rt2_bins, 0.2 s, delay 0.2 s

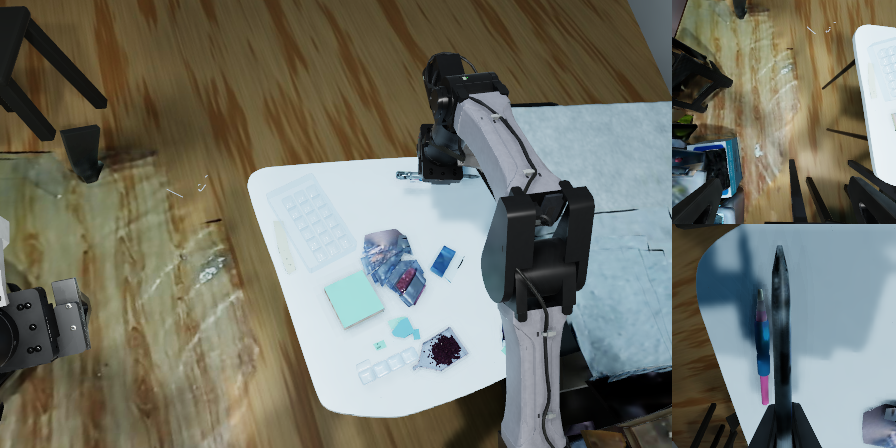R 500 -262 63, 13 -1 -99, -96 23 -13, 11. L 276 280 324, 48 1 -88, 1 -100 0, 92. Camera 69 11 816, 44 -10 -89, -22 -98 0

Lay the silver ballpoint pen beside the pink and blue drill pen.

0 127 127 124 128 128 128 234 128 128 128 128 128 128 0
